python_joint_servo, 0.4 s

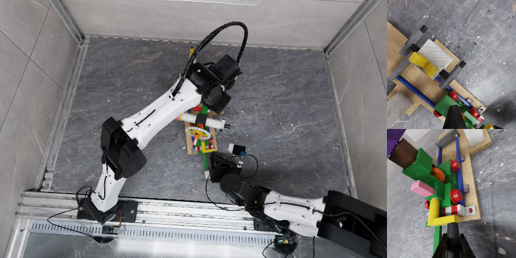R joints 67 81 11 36 31 58, 199 -58 51, 75 46 -48, 14 -82 -56, 15. L joints -44 127 124 -69 -1 -7, 371 -45 153, 25 -21 -94, -60 -80 2, 0. Camera 23 20 829, 34 1 -94, 6 -100 1
right.servo_j([1.175, 1.419, 0.198, 0.630, 0.537, 1.016])
right.gripper.move(0.015)
left.servo_j([-0.769, 2.219, 2.172, -1.197, -0.024, -0.130])
left.gripper.move(0.000)

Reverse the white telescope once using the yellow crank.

right.gripper.move(0.013)
left.servo_j([-0.740, 2.173, 2.129, -1.186, 0.000, -0.232])
